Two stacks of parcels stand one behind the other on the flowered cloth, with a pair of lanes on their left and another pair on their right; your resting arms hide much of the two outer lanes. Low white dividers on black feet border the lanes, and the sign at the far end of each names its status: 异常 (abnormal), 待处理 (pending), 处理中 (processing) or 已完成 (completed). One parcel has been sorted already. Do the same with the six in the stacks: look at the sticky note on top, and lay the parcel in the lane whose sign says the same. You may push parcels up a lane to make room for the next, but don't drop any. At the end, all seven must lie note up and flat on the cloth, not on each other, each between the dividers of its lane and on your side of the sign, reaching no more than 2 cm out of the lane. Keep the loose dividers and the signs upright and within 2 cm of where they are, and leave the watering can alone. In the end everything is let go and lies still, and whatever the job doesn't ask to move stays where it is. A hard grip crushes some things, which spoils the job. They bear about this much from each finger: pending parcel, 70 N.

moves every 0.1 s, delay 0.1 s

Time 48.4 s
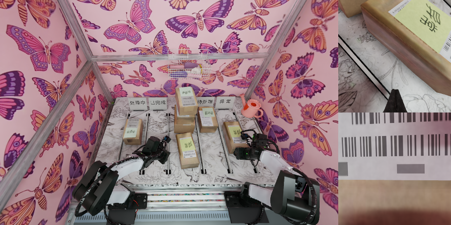C552 R602717333500592539600499502055 L492709334560571536568477430000

R502490544507500498500
R503490547508500498500
R503490548508500497500
R501491543507500498500
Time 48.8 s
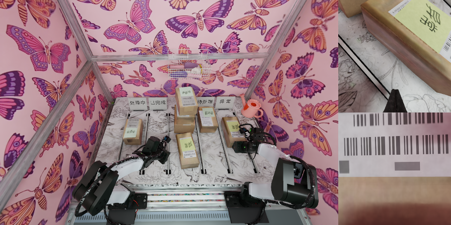C552 R603717343501591542600499501055 L492709334560571536568477430000

R501491542507500498500
R501491537506500498500
R501492536506500498500
R500492534505499498500
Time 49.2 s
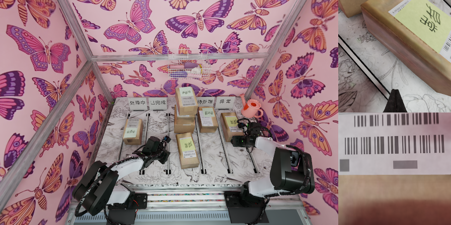C552 R603717354502590544600498501055 L492709334560571536568477430000

R500493526505499498500
R500493523505499499500
R499494521504499499500
R499494521504499499500
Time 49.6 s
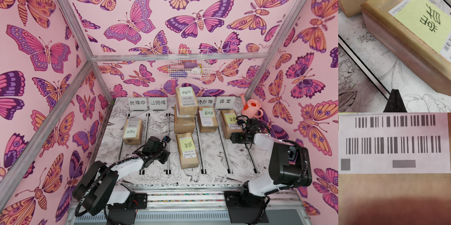C552 R603717359502589546600497501055 L492709334560571536568477430000

R499494522504499499500
R498494521504499499500
R498494521504499499500
R498494519504499499500
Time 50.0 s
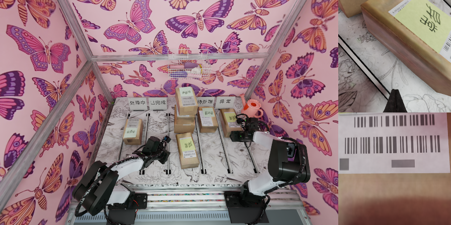C552 R603717362502589546600497501055 L492709334560571536568477430000

R498494516504499499500
R499494514503499499500
R499494513503499499500
R498494512503499499500
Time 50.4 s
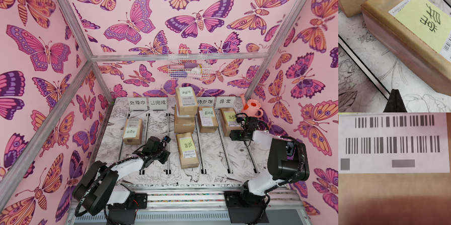C552 R603717364503588547600497501055 L492709334560571536568477430000

R498495511503499499500
R498495510503499499500
R498496509
R499497507
